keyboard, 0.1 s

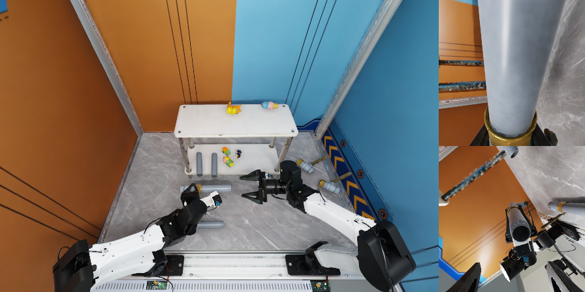R 89 677 361, -97 23 11, 13 82 -56, 74. L -113 724 376, 0 32 95, 15 94 -31, 40. Camera 893, -1 76 65, 100 1 0

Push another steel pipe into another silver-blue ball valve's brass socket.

R> d14 f2 w3 i2 q2 l3 x1 L> a2 f8 w3 k4 j1 x40
